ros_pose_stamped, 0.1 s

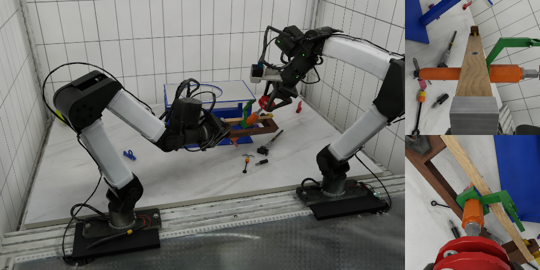R 190 -160 229, 29 45 -85, 96 -19 22, 54. L 175 -25 158, 49 -83 -26, -32 -45 83, 24. Camera -759 259 685, 85 -19 -49, -22 -98 0
right_pose: {position: {x: 0.1902, y: -0.1604, z: 0.2292}, orientation: {x: -0.725, y: -0.630, z: -0.267, w: 0.078}}
right_gripper: {position: 0.0539}
left_pose: {position: {x: 0.1749, y: -0.0252, z: 0.1578}, orientation: {x: 0.795, y: 0.001, z: 0.306, w: 0.524}}
left_gripper: {position: 0.0239}

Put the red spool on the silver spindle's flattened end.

right_pose: {position: {x: 0.1931, y: -0.1579, z: 0.2280}, orientation: {x: -0.725, y: -0.630, z: -0.268, w: 0.078}}
right_gripper: {position: 0.0130}
left_pose: {position: {x: 0.1749, y: -0.0252, z: 0.1577}, orientation: {x: 0.796, y: 0.001, z: 0.305, w: 0.524}}
left_gripper: {position: 0.0000}
